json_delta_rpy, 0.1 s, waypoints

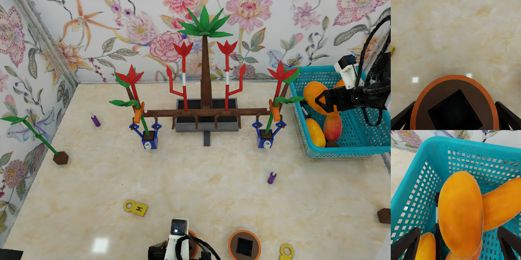R 557 -382 122, 67 22 -71, 30 -96 -2, 93. L 123 69 46, 70 -6 -71, -7 -100 1, 93. Camera -2 -1 710, 59 7 -80, 4 -100 -5

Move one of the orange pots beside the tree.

{"right": {"position": {"x": 0.2, "y": -0.5, "z": 0.3}, "rotation": {"roll": 0.0, "pitch": 0.0, "yaw": 0.3}, "grip": 1.00}, "left": {"position": {"x": -1.0, "y": 0.6, "z": -2.0}, "rotation": {"roll": -0.1, "pitch": 0.5, "yaw": 0.0}}}
